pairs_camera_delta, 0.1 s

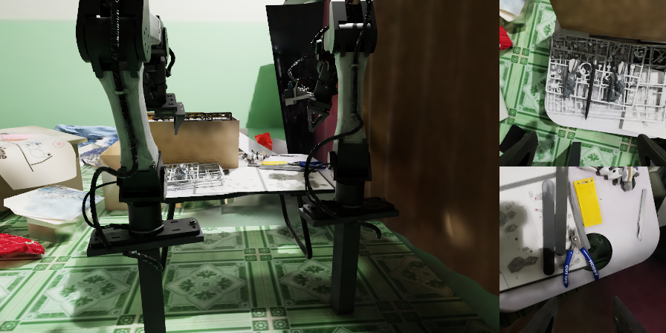R 194 -127 1159, -25 88 41, 18 -37 91, 52. L -236 -89 936, -12 76 64, 96 -7 26, 92. Camera 315, -1 -97 -26

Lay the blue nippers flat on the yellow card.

R: position x=-2 y=+19 z=+26 rotation rx=+1.6 ry=-14.0 rz=-5.7 grip=-5 | L: position x=+0 y=-6 z=-6 rotation rx=+0.9 ry=-0.6 rz=+0.0 grip=+1
